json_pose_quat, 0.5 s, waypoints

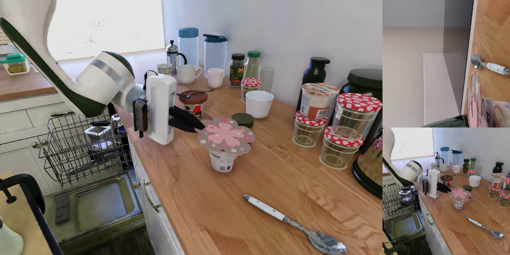R 473 -241 110, 18 -97 -14, -3 14 -99, 3. Camera 129 -542 384, 62 59 -51, 68 -73 -2
{"arm": {"position": [0.473, -0.241, 0.110], "rotation": [0.059, -0.068, 0.752, -0.653], "gripper": 0.003}}

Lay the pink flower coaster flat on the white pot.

{"arm": {"position": [0.473, -0.241, 0.109], "rotation": [0.056, -0.067, 0.751, -0.655], "gripper": 0.042}}
